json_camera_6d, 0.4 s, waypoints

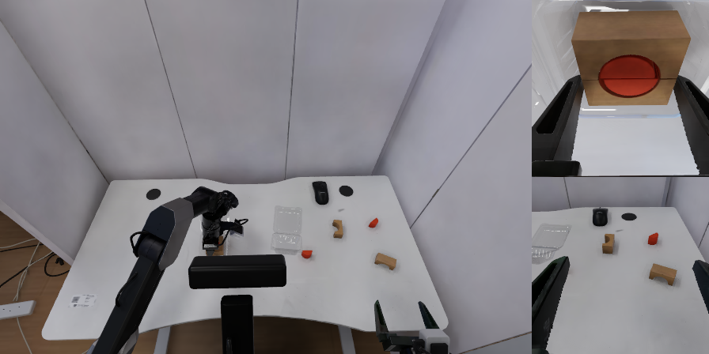R 300 292 605, 2 -70 72, 100 2 0, 92. L -190 233 934, -17 66 73, 9 75 -65, 65. Camera 891, 0 -66 -75
{"right": {"position": [0.300, 0.292, 0.605], "rotation": [0.015, -0.718, -0.696, 1.000, 0.022, -0.001], "gripper": 0.092}, "left": {"position": [-0.190, 0.233, 0.934], "rotation": [0.982, 0.043, 0.183, 0.089, 0.750, -0.655], "gripper": 0.065}}

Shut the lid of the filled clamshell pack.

{"right": {"position": [0.300, 0.292, 0.605], "rotation": [0.015, -0.718, -0.696, 1.000, 0.022, -0.001], "gripper": 0.092}, "left": {"position": [-0.193, 0.208, 0.907], "rotation": [0.983, 0.051, 0.174, 0.078, 0.749, -0.658], "gripper": 0.065}}
